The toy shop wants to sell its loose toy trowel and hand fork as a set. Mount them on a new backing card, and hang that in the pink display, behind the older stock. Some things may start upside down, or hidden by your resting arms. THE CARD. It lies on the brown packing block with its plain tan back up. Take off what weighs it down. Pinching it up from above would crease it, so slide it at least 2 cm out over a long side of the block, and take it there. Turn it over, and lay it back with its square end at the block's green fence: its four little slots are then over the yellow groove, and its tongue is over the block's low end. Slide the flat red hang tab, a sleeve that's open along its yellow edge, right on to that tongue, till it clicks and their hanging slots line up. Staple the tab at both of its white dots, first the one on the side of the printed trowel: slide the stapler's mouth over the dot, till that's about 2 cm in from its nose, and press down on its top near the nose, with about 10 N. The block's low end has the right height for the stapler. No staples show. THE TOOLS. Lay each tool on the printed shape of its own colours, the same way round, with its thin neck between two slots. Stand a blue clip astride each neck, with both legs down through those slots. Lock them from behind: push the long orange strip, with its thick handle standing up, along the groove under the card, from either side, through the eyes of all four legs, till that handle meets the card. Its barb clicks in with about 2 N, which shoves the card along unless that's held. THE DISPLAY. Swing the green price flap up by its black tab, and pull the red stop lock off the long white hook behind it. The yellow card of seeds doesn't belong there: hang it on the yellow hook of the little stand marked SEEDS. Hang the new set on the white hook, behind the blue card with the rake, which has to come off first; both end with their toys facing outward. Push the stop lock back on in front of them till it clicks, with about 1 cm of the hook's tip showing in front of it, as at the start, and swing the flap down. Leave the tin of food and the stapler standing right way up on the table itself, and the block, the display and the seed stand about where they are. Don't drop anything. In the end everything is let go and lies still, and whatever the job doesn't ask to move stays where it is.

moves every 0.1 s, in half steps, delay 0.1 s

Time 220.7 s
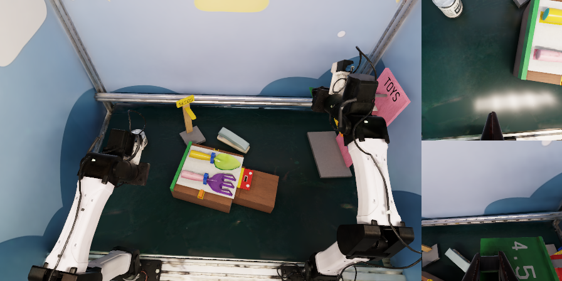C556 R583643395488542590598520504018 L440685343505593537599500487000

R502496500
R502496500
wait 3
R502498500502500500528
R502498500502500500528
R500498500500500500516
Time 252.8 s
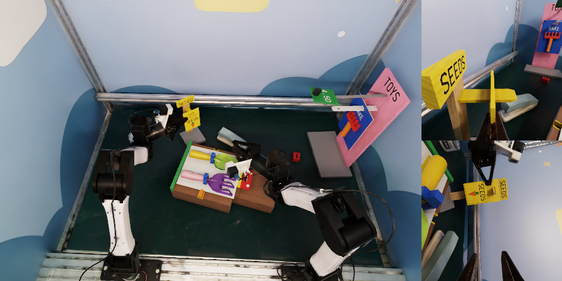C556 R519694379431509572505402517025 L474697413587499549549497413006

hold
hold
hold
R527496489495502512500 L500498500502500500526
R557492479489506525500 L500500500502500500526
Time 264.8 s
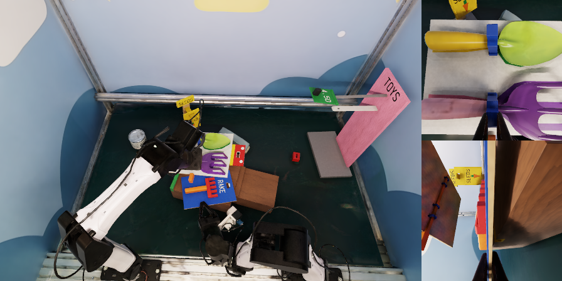C556 R490718331470507595502600494010 L485683357521584550598483488012

R500502500500500502529 L581470514521476451490
R500500498500500502505 L565462513520482459490
L541454516518486469490
L523456515515490477490
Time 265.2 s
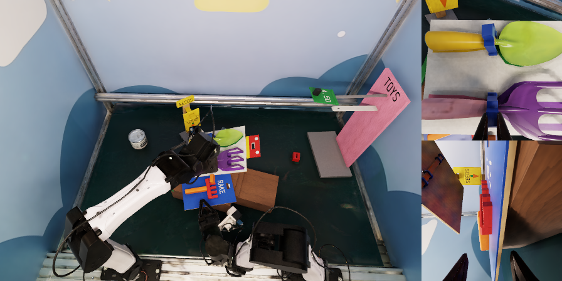C556 R490719331470507595502600493045 L498685357530576557594465497012

R511488473500502504500 L513462511513494485490
R523480449502502506500 L506468508511498489490
R551460437507502490480 L506470506510500491490
R571432444513504477480 L506470504510500493490
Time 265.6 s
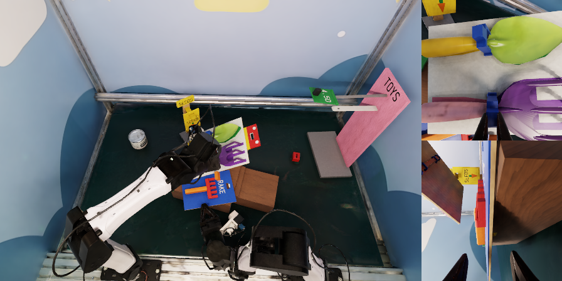C556 R492720326469508595504600493041 L499684359532574560592461500012

R592394493522508457489 L504472502510500493490
R600378533531508436500 L504474502508500496490
R605384553530508428500 L502478500506502496490
R605394561528506428500 L500484500
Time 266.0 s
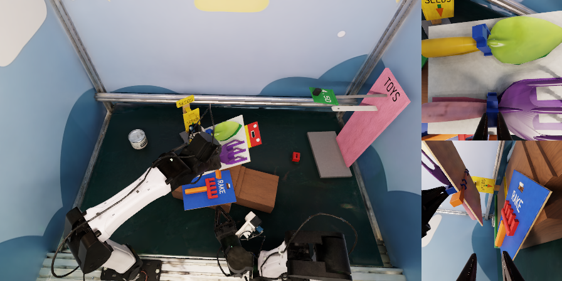C556 R507704324473502596519598503026 L500682359533571562591459499012

R591398559523504447500 L500490500
R579398560520504463500 L500494500
R539432562513502473500
R503466562507500480500
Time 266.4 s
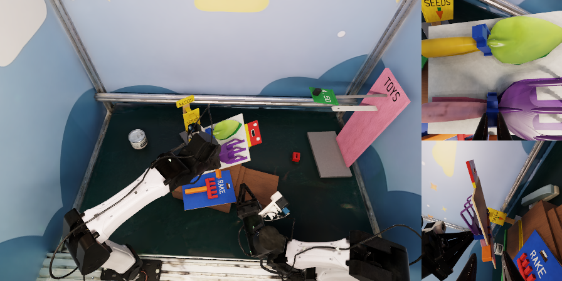C556 R526685335484494599534593511026 L500681359534570563591458498012

R476490541501494484500
R473492521501490490500
R480484505502490496500
R486482503502492498500 L502496500
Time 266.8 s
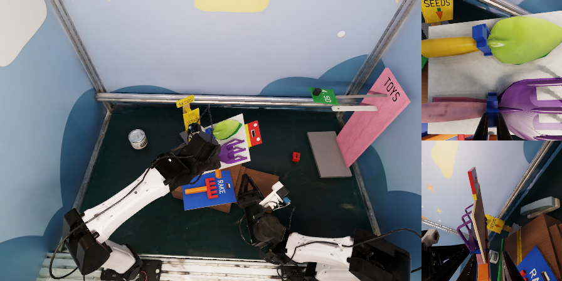C556 R527685341485495599540591511026 L500681359534570563591459498012

R488482505502494498500 L502496500
R490480505504494500500 L502498498
R492480502 L502500498
R496484500
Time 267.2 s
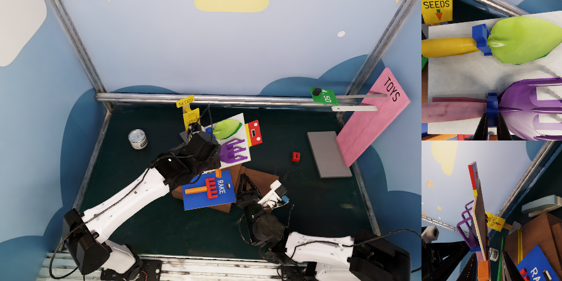C556 R525684341483495598541590512026 L500680359534570563591458497012

R498488500
R500492500
R502496500
hold
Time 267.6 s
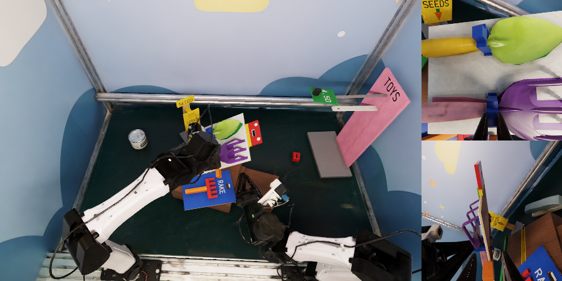C556 R525683341482494598541590514026 L500680359534570563591458497012

hold
hold
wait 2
R491498520499496488500
R482494539499492478500
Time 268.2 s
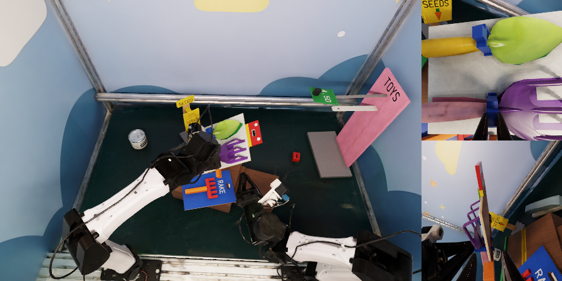C556 R525682342482493598541590514026 L500680359534570563591458497012

R477492549499490476500
R470500546499488478500
R468516542497490482500
R470522542495492488500
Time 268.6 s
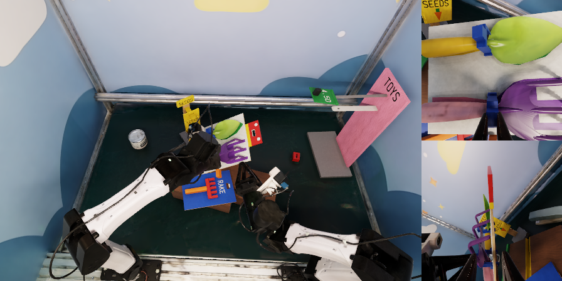C556 R524678349480493598547587515026 L500680359534570563591458497012

R477516527496492494500
R485510513498494496500
R488508503
R490508501
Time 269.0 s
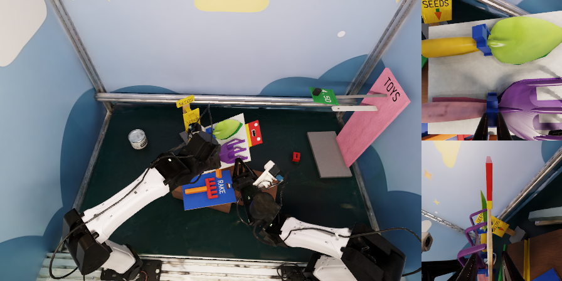C556 R522680354478495597550585516026 L500680359534570563591458497012

R492508500
R494508500
R494508500
R494506500
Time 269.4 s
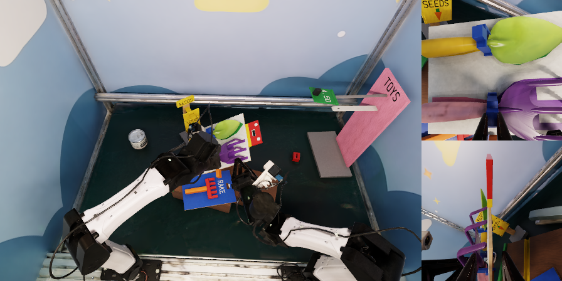C556 R521680354477495597550585516026 L500680359534570563591458497012

R496502500
hold
hold
hold
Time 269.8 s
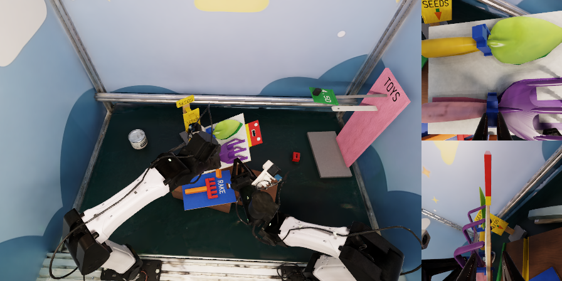C556 R521681354477496597551585515026 L500680359534570563591458497012

hold
R502500500500500502474
R500500500500500502474
R500500500500500502491
hold
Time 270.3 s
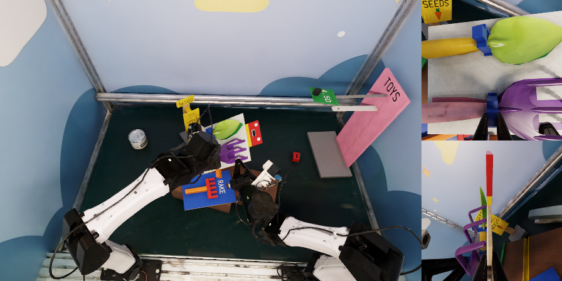C556 R521681354477496597550585515004 L500680359534570563591458497012

hold
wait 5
L500500500500500500523
L500500500500500500523
L500500500500500500517
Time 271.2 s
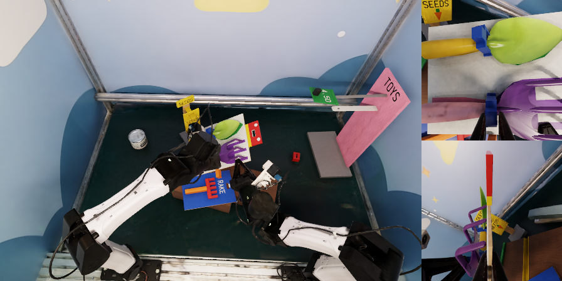C556 R521682354477497597551585515004 L500680359535569563591458497024

R504486498 L500510500
R504478498504500508497 L500516500496500504500
R504478498504500508497 L500516500494500504500
R504478498504500508497 L487482481498498502500
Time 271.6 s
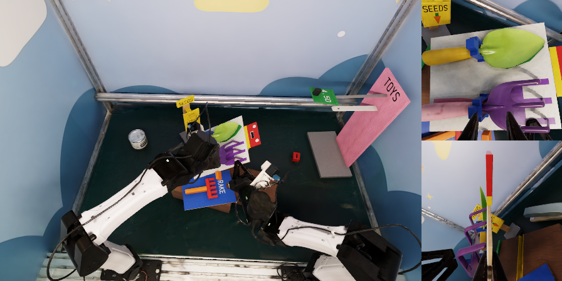C556 R520684354477499597553584513004 L500678359536568564590456496033

R504478498504500508497 L476446461500498500500
R504480498504500508497 L469434452
R502484498504500506497 L465430448502500498500
R527506475497504486497 L505460472491504486500
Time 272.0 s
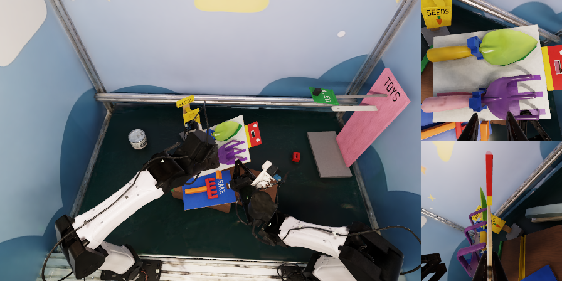C556 R521682354477498597552584514004 L499671355537567565589454496033

R552526451490506466497 L550494499479510477500
R590542419483510437497 L615498516462522456500
R611558402477514411497 L659492524451532437500
R607538400481510409497 L676472537450532423500
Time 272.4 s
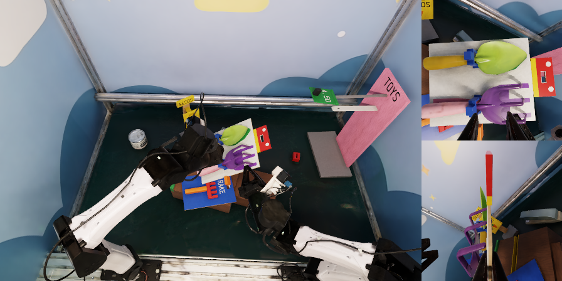C556 R529679345478500597558580514004 L507666355550565557581442496033

R599520405485504411497 L678452541452530416500
R587500447495490408497 L675438547455528414500
R582482490503480406497 L671434553458526416500
R572496538501478408497 L651458552462524430500
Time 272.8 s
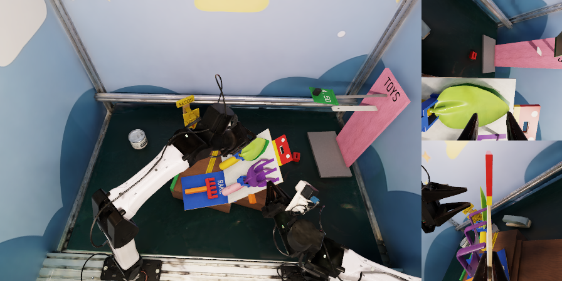C556 R546673331477504597577562516004 L534662364577552537554416506033

R553518559495472414497 L633482553469522446500
R549524590498476424497 L606502538474516459500
R556508611507482438497 L586512528476512469500
R573508628505488450497 L553506509485510479500
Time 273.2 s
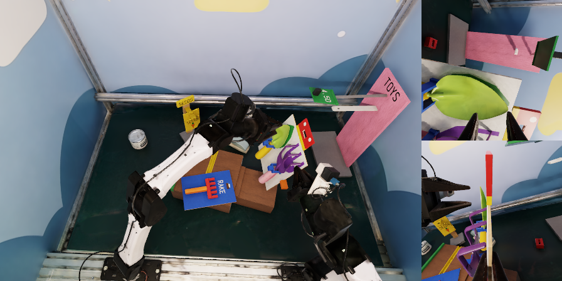C556 R567672344488510599595531508004 L554662373590536524532407518033

R583500634506492458497 L530492500493508484500
R577492624508490464497 L516484495497508488500
R572484616508490468497 L512484495502508492500
R559466587517488475497 L510488495502506494500
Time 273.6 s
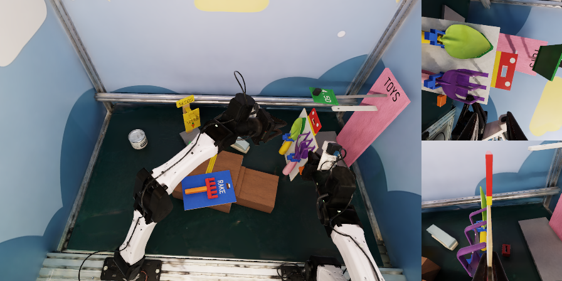C556 R585683364496524597599514501004 L557663375592532522527407523033

R553460565517488479497 L510494495502506496500
R550464535517488485497 L508502498
R549472523513490487497 L506506500
R529478517510490491497 L504508502
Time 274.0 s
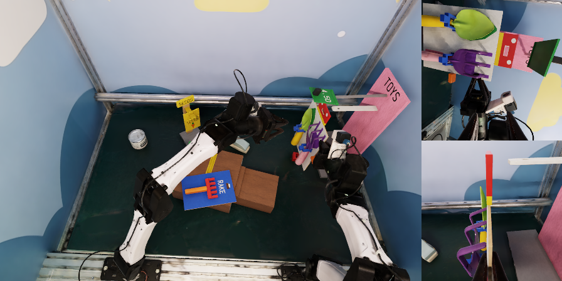C556 R596682373497521598600507501004 L558661374593530520525406522033

R509482514506490492497 L502506502
R493482512506490494497
R491482513506490494497
R495484512504492496497
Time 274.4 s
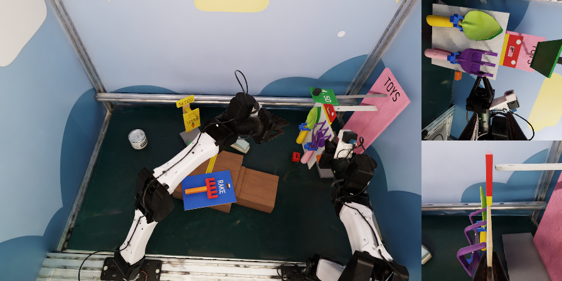C556 R600682373496520598600505503004 L559662374593530519526406522033

R497486512504494496497
R497488510504496496497
R498496506
hold
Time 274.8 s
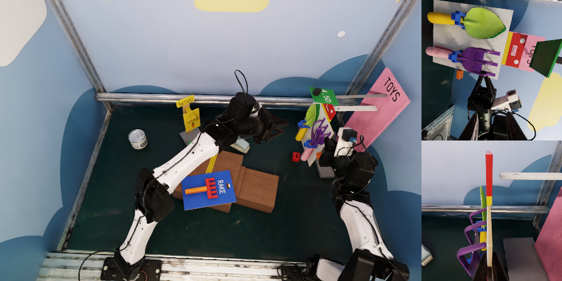C556 R599680375494518598600504505004 L559662374593530520525406522033

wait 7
R504506498498502500497
R508512498498504502497
R512516497498506502497
R512520497498506502497
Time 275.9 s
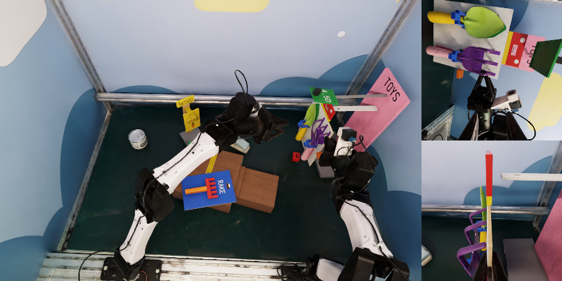C556 R599680375494517598600503506004 L559662374593530520525406522033

R516518497
R522514497498504500497
R518516495
R510514495
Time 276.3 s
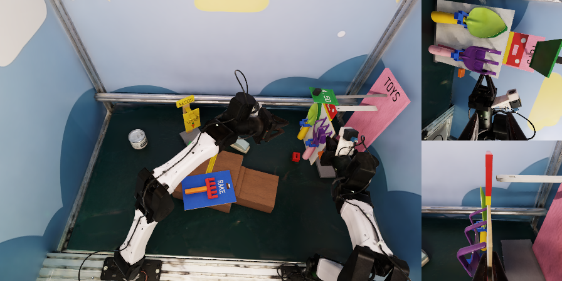C556 R601680375495517599600502504004 L559662374593530520525406522033

R502512498
R500512498
R500512496
R500512496
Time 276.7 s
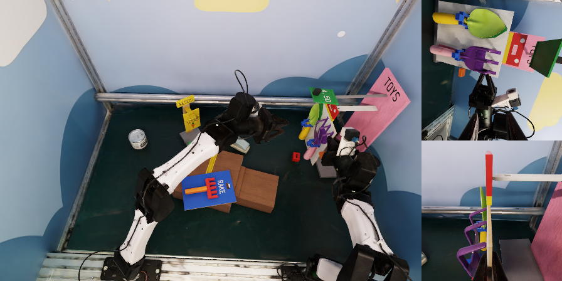C556 R602680375496517599600502504004 L559662374593530520525406522033

R500512496
R500510496
R500510496
R500512496
R500510496
R500508498
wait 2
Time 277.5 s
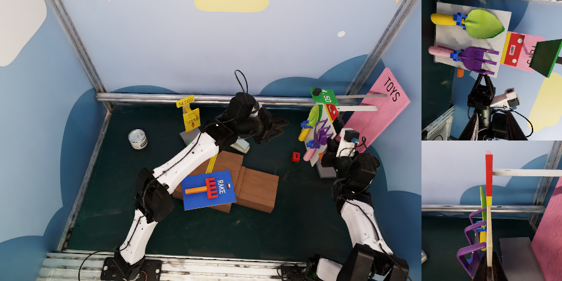C556 R602681375496517598600503504004 L559662374593530520526406522033

hold
R508492502502500500497
R514484503504500500497
R518488503
R518492505
R512494505
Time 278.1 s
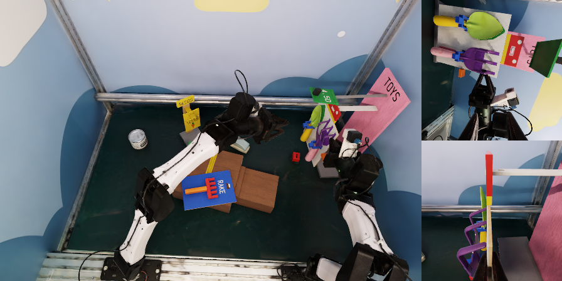C556 R604681374496517598600503503004 L559662374593530520526406522033

R512494505502500500497
R512496503
R514496503
R512496503
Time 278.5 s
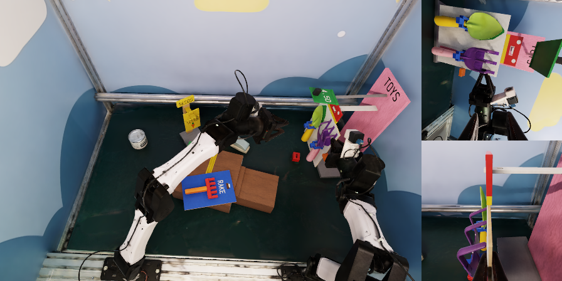C556 R605682374495517598600503504004 L559662374593530520526406522033

R512496503
R510496503
R510496503
R510496503
R510496503
R510496503
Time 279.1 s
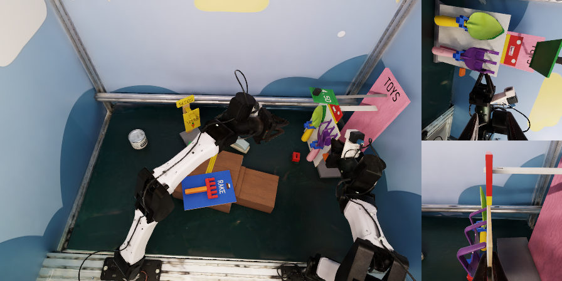C556 R606682375495517598600503505004 L559662374593530520526406522033

R508496504
R508496502
R504496502
R502494502
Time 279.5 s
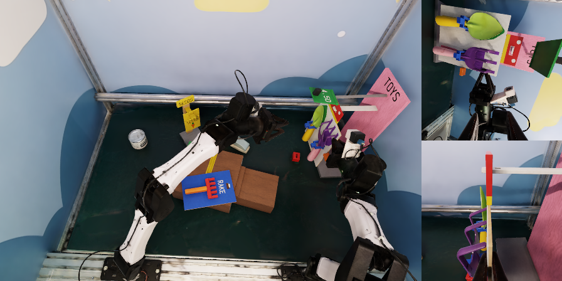C556 R606682375495516599600503505004 L559662374593530520526406522033

R502496502
R500496502
R496498500
R496500500
